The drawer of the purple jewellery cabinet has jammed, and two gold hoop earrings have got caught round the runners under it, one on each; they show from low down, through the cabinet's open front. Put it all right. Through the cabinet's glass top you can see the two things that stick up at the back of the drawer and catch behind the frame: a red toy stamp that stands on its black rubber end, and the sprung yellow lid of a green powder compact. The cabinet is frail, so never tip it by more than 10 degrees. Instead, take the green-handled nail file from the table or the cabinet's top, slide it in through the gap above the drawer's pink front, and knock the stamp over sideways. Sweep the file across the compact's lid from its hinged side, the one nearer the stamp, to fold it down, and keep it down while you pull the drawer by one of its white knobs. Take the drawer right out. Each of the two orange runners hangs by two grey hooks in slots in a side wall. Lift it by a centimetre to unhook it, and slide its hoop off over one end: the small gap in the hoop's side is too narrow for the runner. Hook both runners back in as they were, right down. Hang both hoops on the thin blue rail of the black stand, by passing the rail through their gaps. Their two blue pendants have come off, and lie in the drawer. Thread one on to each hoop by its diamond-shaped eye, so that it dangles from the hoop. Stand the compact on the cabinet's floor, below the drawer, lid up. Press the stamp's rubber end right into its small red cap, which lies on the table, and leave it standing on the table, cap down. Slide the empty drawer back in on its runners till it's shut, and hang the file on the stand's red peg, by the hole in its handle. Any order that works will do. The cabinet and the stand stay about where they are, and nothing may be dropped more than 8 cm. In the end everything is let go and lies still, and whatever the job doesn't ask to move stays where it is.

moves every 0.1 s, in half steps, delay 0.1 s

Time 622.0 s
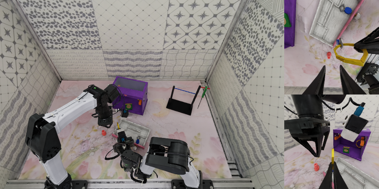C551 R471685342466499594594503534004 L455686350504600498513497401035

L481486489
L486490489
L489492488
L490494489
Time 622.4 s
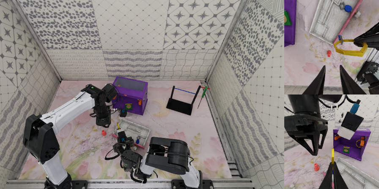C551 R471685342466499594594503534004 L454685350504600498513498401035

L490492489
L490492489
L490492489
L490492489
L490492489
L490492489
L490492489
L491492491
L491492491
L492492493
L493494495
